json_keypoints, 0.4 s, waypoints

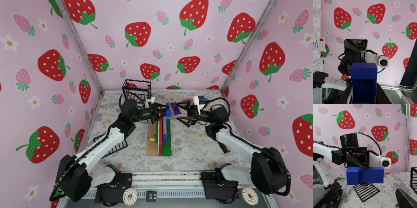R 250 -52 362, 10 97 20, 99 -7 -14, 91. L 255 5 366, 21 -98 1, 15 4 99, 29. Camera -117 65 878, 62 -1 -78, -1 -100 0
{"right": {"points": [238.5, -168.5, 338.1, 195.5, -47.6, 369.9, 305.2, -55.6, 354.8]}, "left": {"points": [229.4, 122.4, 364.8, 258.9, 6.1, 390.0, 251.4, 4.2, 341.1]}}

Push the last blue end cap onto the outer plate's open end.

{"right": {"points": [238.4, -168.6, 338.1, 195.1, -47.7, 369.9, 305.4, -55.7, 354.8]}, "left": {"points": [228.8, 122.6, 366.7, 256.0, 5.9, 378.0, 253.1, 5.0, 358.3]}}
